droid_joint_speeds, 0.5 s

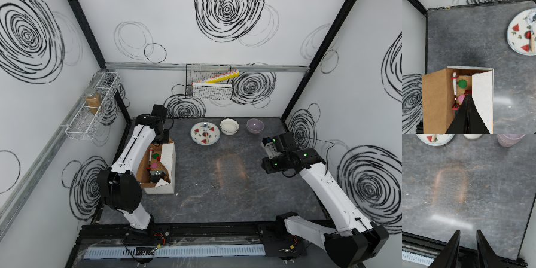R joints 13 63 66 -68 -1 0, 236 -240 210, 41 10 -91, 26 -97 1, 29. L joints -11 94 94 -66 -14 -10, 378 268 220, 41 14 -90, 5 -99 -13, 0. Camera -138 82 884, 64 -3 -77, -2 -100 2

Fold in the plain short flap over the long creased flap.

[0.00, 0.00, 0.00, 0.00, 0.00, 0.00, 0.67, 0.36, 0.69, 0.86, -0.34, 0.72, 0.24, 1.00]
